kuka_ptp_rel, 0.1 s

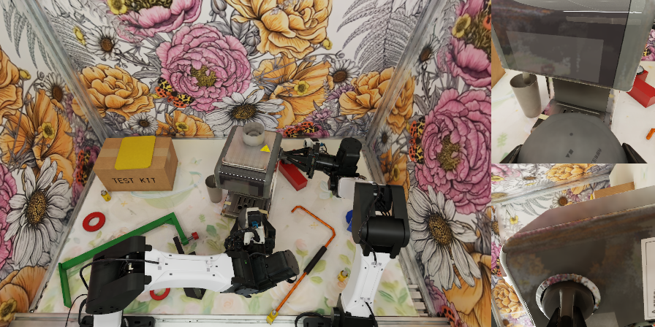R joints -5 115 66 47 -80 103, 454 -179 225, 27 96 0, -23 6 -97, 10. L joints -77 111 74 -21 -76 -55, 244 -59 183, 98 8 -20, 7 -100 -2, 74. Camera -124 -52 883, 64 1 -77, 1 -100 -1

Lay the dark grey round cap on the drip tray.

R: GRIP(4.0)
L: PTP_REL {A1 0.27, A2 2.68, A3 1.18, A4 0.51, A5 -0.33, A6 -0.98}
L: GRIP(68.5)
